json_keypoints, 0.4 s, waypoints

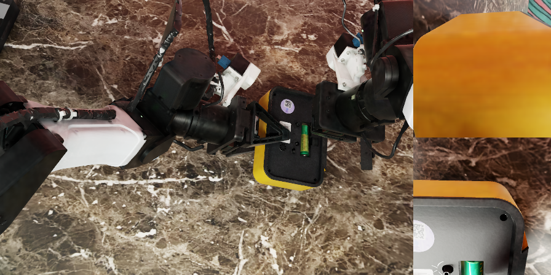R 395 -112 67, -1 35 -94, 14 -93 -35, 0. L 369 -55 46, 14 -92 -38, 6 -37 93, 40. Camera 124 -13 754, 30 8 -95, 25 -97 0
{"right": {"points": [396.1, -153.7, 179.8, 393.3, -102.5, 70.9, 396.1, -121.0, 64.0]}, "left": {"points": [351.8, 54.5, 90.7, 370.9, -66.5, 73.3, 367.5, -44.2, 17.9]}}

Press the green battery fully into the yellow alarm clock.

{"right": {"points": [390.7, -146.5, 155.7, 388.0, -96.0, 46.4, 390.8, -114.6, 39.6]}, "left": {"points": [350.9, 53.9, 88.4, 369.7, -63.9, 62.4, 366.2, -47.0, 21.5]}}
